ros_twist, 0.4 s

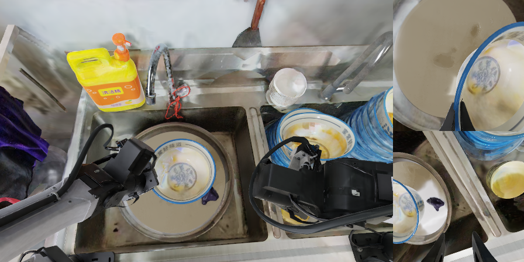R 145 -86 309, 24 2 -97, -52 -84 -15, 31. L 208 220 202, 24 -25 -94, 31 -90 31, 5. Camera 64 119 846, 41 -6 -91, -6 -100 4

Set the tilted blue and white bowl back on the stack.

right_twist: {linear: {x: 0.034, y: -0.090, z: 0.071}, angular: {x: -0.10, y: 0.13, z: -0.36}}
right_gripper: {position: 0.032}
left_twist: {linear: {x: 0.022, y: 0.059, z: -0.070}, angular: {x: 0.04, y: -0.02, z: -0.01}}
left_gripper: {position: 0.000}
